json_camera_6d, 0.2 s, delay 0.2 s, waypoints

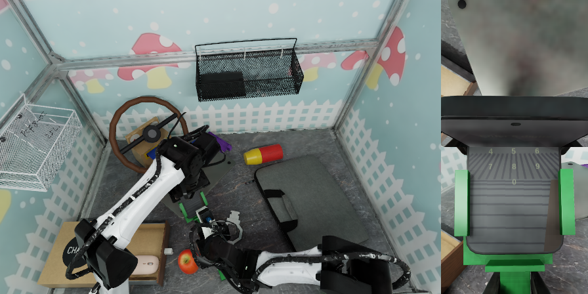R -61 239 749, -51 -40 77, 85 -40 35, 22. L -105 131 732, -15 43 89, 85 -40 34, 71. Camera 861, -3 -64 -77
{"right": {"position": [-0.061, 0.239, 0.749], "rotation": [-0.167, -0.827, -0.537, 0.846, -0.400, 0.353], "gripper": 0.022}, "left": {"position": [-0.105, 0.131, 0.732], "rotation": [-0.504, -0.808, 0.305, 0.850, -0.402, 0.340], "gripper": 0.071}}

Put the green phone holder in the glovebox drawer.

{"right": {"position": [-0.041, 0.280, 0.761], "rotation": [-0.237, -0.838, -0.491, 0.844, -0.428, 0.324], "gripper": 0.000}, "left": {"position": [-0.126, 0.097, 0.728], "rotation": [-0.521, -0.825, 0.219, 0.836, -0.442, 0.324], "gripper": 0.031}}
